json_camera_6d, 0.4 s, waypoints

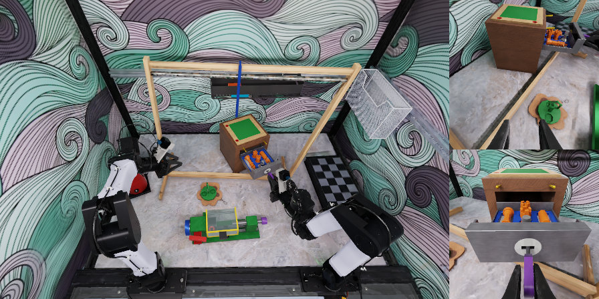R 195 117 881, -39 -63 67, 92 -32 24, 11. L -191 48 848, 77 -6 64, 54 61 -59, 30. Camera 888, 0 -65 -76
{"right": {"position": [0.195, 0.117, 0.881], "rotation": [-0.063, -0.710, -0.702, 0.917, -0.319, 0.240], "gripper": 0.011}, "left": {"position": [-0.191, 0.048, 0.848], "rotation": [0.351, -0.793, -0.497, 0.537, 0.606, -0.587], "gripper": 0.030}}

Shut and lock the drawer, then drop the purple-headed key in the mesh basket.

{"right": {"position": [0.197, 0.115, 0.880], "rotation": [-0.065, -0.715, -0.696, 0.917, -0.317, 0.240], "gripper": 0.000}, "left": {"position": [-0.190, 0.048, 0.847], "rotation": [0.347, -0.792, -0.502, 0.536, 0.607, -0.587], "gripper": 0.029}}
